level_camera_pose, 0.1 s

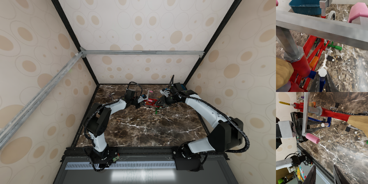R 167 581 366, -73 67 12, 69 72 13, 31. L 65 664 426, 81 54 24, 23 8 -97, 11. Camera 793, 1 76 65, 100 -1 0
R542645342427567512569572513031 L516666357581554524523508403011

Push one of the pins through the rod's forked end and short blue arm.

R542645342427567512568572513032 L516666357581553524523508403000
